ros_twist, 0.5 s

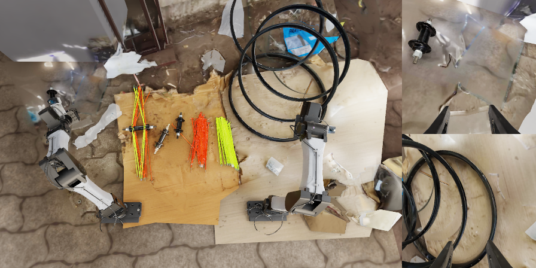R 346 -485 240, 36 -39 -85, -90 9 -42, 41. L 482 639 95, 73 20 -66, 33 -94 9, 49. Camera 7 -10 1170, 31 -2 -95, -1 -100 2

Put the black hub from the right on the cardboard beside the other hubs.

right_twist: {linear: {x: 0.000, y: 0.000, z: 0.000}, angular: {x: 0.00, y: 0.00, z: 0.00}}
right_gripper: {position: 0.042}
left_twist: {linear: {x: -0.002, y: 0.192, z: -0.067}, angular: {x: 0.08, y: 0.00, z: 0.01}}
left_gripper: {position: 0.055}
